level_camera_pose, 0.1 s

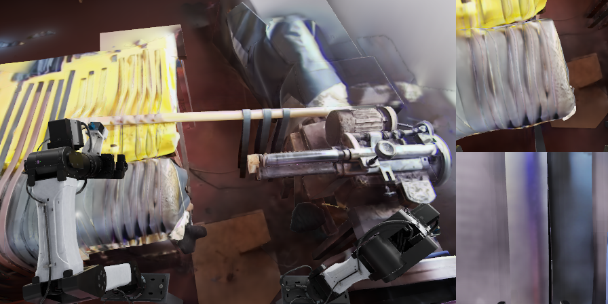R 562 962 255, 35 93 8, 8 6 -100, 37. L -361 660 388, 2 88 48, 100 0 -3, 95. Camera 974, -2 83 55, 100 2 0
R641740314535593508508506400037 L410665347502588548600500497095

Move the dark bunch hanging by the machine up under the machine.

R641743313535593510509507401037
